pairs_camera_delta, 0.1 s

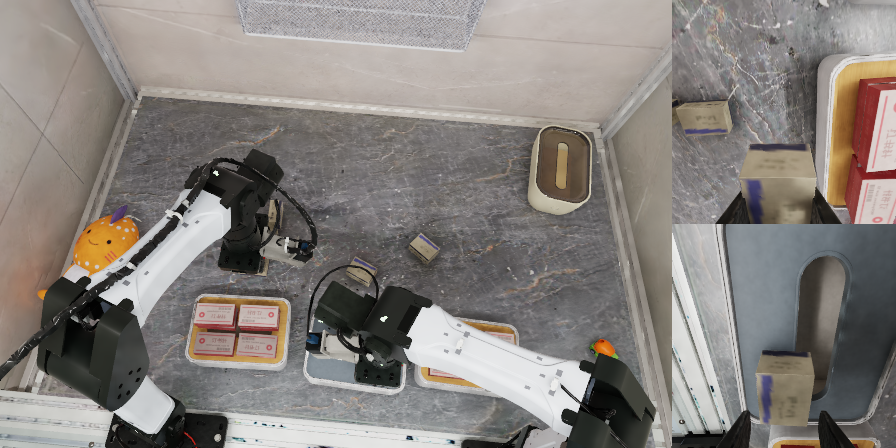R 66 228 793, -1 46 89, 14 -88 45, 45. L -150 67 845, -1 44 90, -10 89 -44, 36. Camera 917, 2 -45 -89

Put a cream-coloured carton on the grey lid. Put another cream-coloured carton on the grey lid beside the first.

R: position x=+52 y=-23 z=-21 rotation rx=+0.0 ry=+1.9 rz=+3.8 grip=+29 | L: position x=+24 y=+21 z=-15 rotation rx=+0.4 ry=+0.5 rz=+0.2 grip=-16
